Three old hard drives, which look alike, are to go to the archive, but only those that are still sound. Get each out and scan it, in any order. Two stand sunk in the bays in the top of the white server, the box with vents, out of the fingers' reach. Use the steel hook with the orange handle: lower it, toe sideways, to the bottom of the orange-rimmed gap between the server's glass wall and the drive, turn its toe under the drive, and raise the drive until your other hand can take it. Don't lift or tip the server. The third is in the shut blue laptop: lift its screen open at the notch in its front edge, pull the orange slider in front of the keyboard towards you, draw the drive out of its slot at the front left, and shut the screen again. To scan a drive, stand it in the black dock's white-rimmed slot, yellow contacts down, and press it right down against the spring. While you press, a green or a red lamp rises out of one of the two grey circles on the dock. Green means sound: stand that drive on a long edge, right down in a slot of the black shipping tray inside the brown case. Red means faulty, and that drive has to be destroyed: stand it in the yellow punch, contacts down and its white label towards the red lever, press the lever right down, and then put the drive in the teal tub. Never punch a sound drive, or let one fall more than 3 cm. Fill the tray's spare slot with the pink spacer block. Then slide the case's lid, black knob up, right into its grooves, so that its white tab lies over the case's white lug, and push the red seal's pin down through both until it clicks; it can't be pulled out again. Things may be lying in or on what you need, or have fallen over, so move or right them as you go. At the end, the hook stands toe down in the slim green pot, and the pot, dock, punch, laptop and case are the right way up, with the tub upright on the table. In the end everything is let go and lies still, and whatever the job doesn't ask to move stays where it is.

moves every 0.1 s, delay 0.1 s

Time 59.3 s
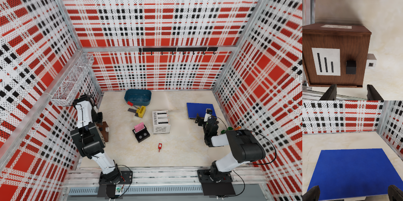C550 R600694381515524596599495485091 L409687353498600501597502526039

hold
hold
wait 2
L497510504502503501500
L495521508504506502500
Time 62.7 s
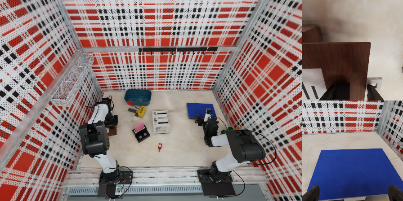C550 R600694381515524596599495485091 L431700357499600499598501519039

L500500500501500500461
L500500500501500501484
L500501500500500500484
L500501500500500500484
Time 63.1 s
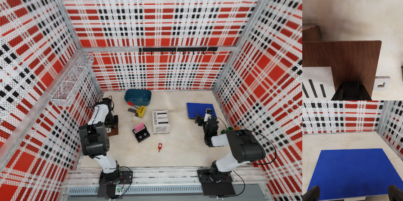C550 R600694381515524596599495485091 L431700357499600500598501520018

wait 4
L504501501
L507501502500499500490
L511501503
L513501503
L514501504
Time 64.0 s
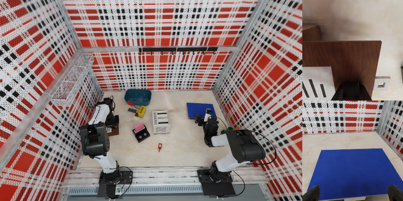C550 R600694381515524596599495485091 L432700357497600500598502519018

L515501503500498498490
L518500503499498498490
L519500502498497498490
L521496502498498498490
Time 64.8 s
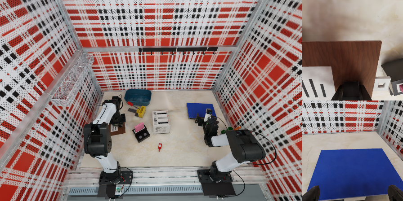C550 R600694381515524596599495485091 L444698359499600502598501520018

L503494502
L502488509501499501490
L504477519505499501490
L506493522505499500490
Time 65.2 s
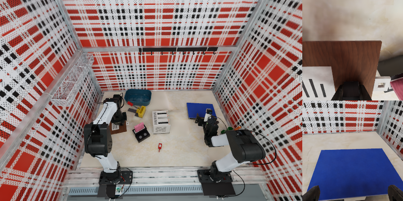C550 R600694381515524596599495485091 L446696360500600502598500520018

L507516517
L506540508497500501490
L504535506497500501490
L502534505498500501490
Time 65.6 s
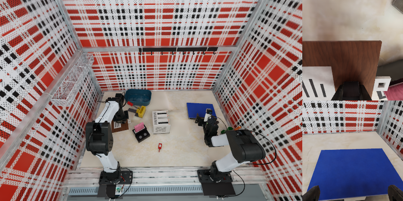C550 R600694381515524596599495485091 L449698364500600505598499520018

L501534505499500501490
L501541502
L501543500496501501490
L500540500497500501490
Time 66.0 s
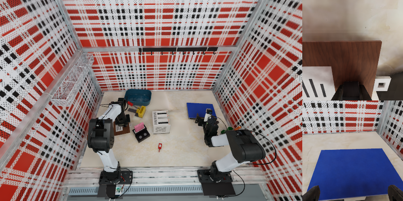C550 R600694381515524596599495485091 L449707364500600503598499520018

L499530502
L498523501499500501490
L498513502
L498508503
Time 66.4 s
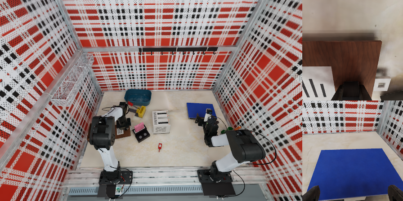C550 R600695381515524596599495485091 L450718362500600500598500520018

L498506501
L498506500
L498506499
L498505499
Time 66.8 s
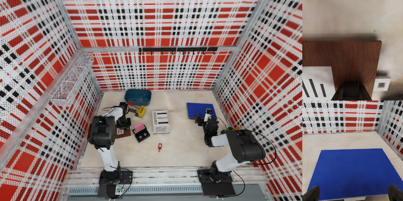C550 R600695381515524596599495485091 L450719363500600501598500520018

L498504499498500501530
L499503499498500501530
L499502499499500500524
L498500500
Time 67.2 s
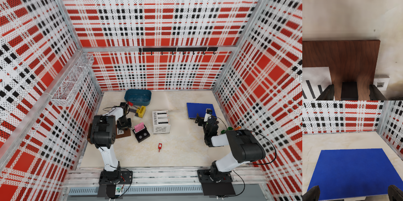C550 R600695381515524596599495485091 L450720363500600499598500520046

L498500500
L498500500
hold
L498491495498500501500
L497482490496500501500
L498471494497500501500
L498461499500500500500
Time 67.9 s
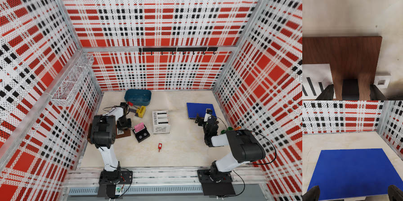C550 R600695381515524596599495485091 L450719361500600496598501520046

L499459505503500500500
L499461505505500500500
L500470502504500500500
L500478500
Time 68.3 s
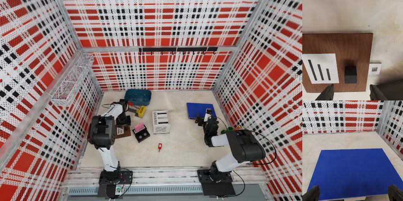C550 R600695381515524596599495485091 L450712363500600497598501520046

L500484499
L500485501
L500485502503500500500
L500486503504500500500
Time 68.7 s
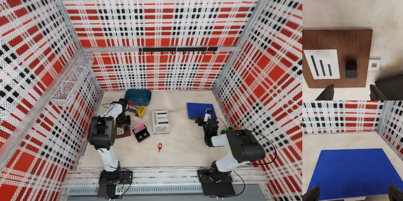C550 R600695381515524596599495485091 L450710362499600496598501520046

L500490503
L500496501
hold
hold
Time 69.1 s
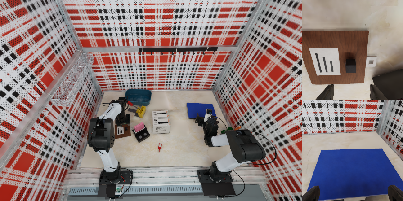C550 R600695381515524596599495485091 L450706363499600500598501520046

hold
L505499501502507494491
L510497502505514488491
L515493500510521483494
L518490497514525479500
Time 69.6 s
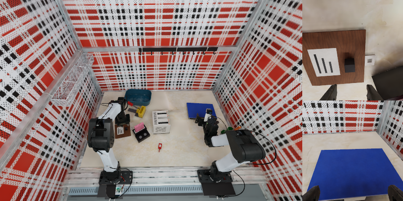C550 R600695381515524596599495485091 L450706363504600501599496514038

L521488493519529477500
L522486493523532475500
L523484492528535476500
L524482493532536477500
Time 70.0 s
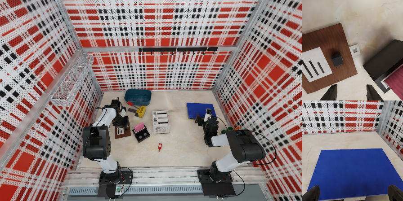C550 R600695381515524596599495485091 L453702359525596513597476488038

L524481493536536479500
L524480494539535481500
L523480493541533484500
L522479493543532486500
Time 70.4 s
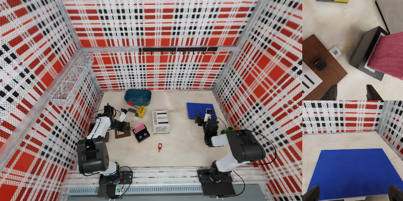C550 R600695381515524596599495485091 L457698354545585527585469457038

L520480493542528488500
L518481493541526489500
L516484493536521491500
L514485494531518493500
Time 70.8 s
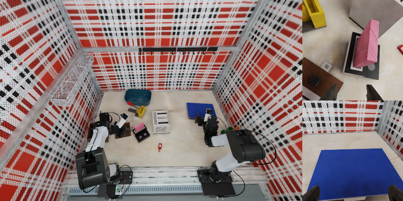C550 R600695381515524596599495485091 L460694350561568541568481429038

L512488495524514494500
L510490497519511495500
L508493498513508495500
L507495499509505495500
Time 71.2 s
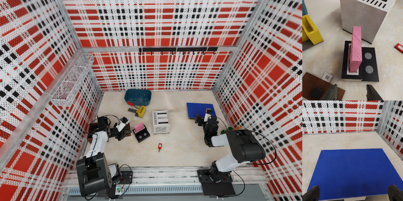C550 R600695381515524596599495485091 L462692348568557547559496419038

L506495500507504496500
L506496499506503496500
L506497499505503496500
L505498499503503496500
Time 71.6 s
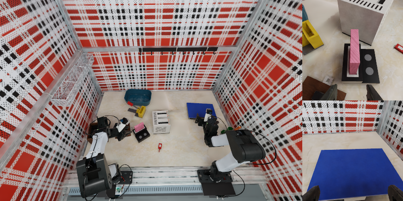C550 R600695381515524596599495485091 L463691348569554548557500418038

L503497500502502497500
L501498501
hold
hold
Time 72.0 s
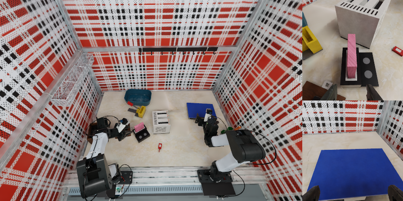C550 R600695381515524596599495485091 L464690347572550548555502416038

L500502500
hold
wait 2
L505505510501498501500
L511509520503496501500
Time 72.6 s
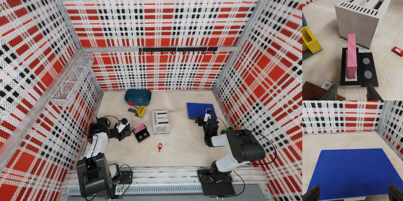C550 R600695381515524596599495485091 L464690348573549548555501416038

L510509519502496501500
L511511517501496502500
L510509515501497502500
L511510511
